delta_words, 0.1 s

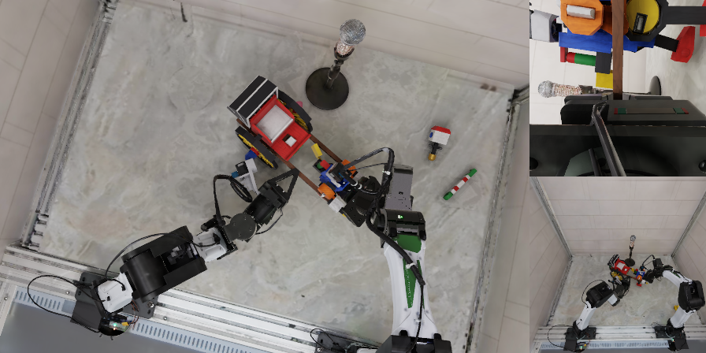R 185 1031 99, -43 84 34, -67 -5 -74, 9. L 71 1025 142, 68 -1 73, 5 100 -3, 10. Camera 1139, 0 99 13, 100 0 0

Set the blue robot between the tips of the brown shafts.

R right 3 up 10 away 9 tipaway 3 tipright 1 close 1 L left 3 away 5 ccw 1 close 10
